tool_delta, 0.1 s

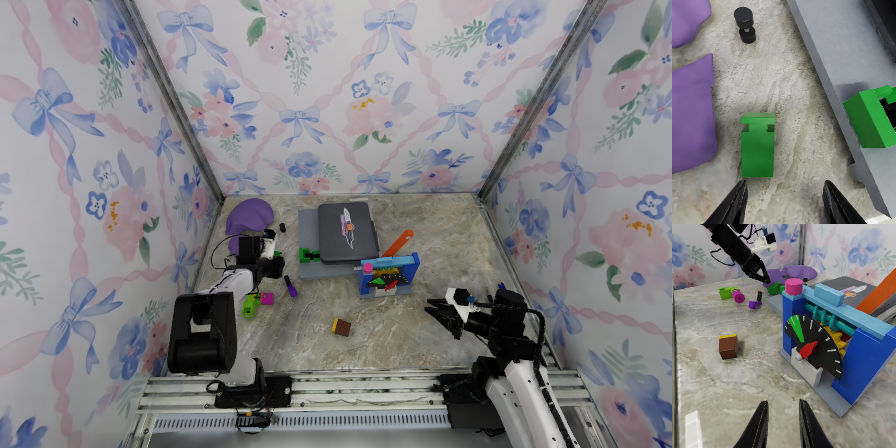R 260 744 299, -84 26 48, 49 0 87, 23. L -208 826 487, 19 76 62, 98 -7 -21, 53. Camera 900, 0 78 62, 100 0 0

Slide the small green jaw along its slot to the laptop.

R500500500500500500499 L499473508505496505501
